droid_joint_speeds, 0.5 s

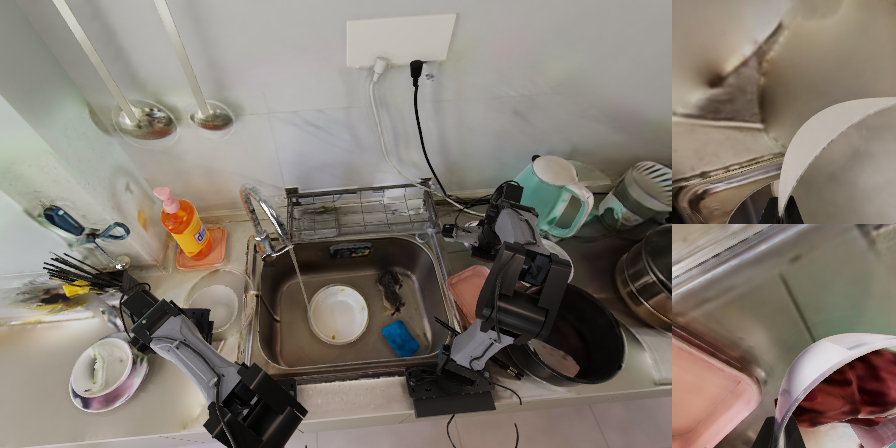R joints -27 92 63 -46 2 -92, 297 -383 89, 21 -13 -97, 87 -42 25, 7. L joints 49 54 40 -65 15 -36, 135 326 108, 31 -3 -95, 95 -10 31, 4. Camera -141 26 902, 57 -3 -82, -9 -100 -3

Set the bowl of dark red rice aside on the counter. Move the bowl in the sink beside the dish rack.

[-0.01, 0.00, 0.00, 0.00, 0.00, 0.00, 1.00, 0.90, -0.03, -0.01, 0.00, 0.01, 0.35, 1.00]
